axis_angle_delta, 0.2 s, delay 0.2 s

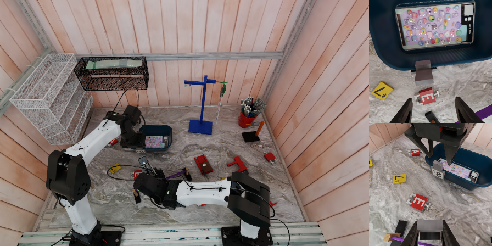R 231 101 147, 73 43 -53, 51 -86 2, 28. L 374 159 136, 18 -11 -98, -9 -99 9, 54. Camera -114 -51 893, 64 -2 -77, -3 -100 0

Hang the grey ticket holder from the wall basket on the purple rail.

right position: -2.1 0.7 -1.9; rotation: 0.10 -0.06 -0.99 9.1; gripper: 2.2
left position: 0.9 1.1 -0.3; rotation: 0.67 -0.05 0.74 6.4; gripper: 5.4
